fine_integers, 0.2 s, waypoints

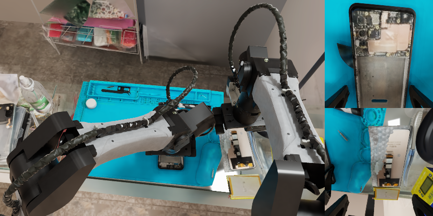R 349 -192 112, -1 0 -100, 28 -96 0, 92. L 303 -29 23, 23 6 -97, 17 -99 -2, 89. Camera 38 -59 753, 46 9 -88, 19 -98 0
34881,-19194,11234,31102,4365,-230,9178,30343,-2863,2279,-30667,-2598,-3611,8873

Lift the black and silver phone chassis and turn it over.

34882,-19194,11233,31101,4368,-229,9308,30439,-3080,1673,-30740,-2614,-3705,8836
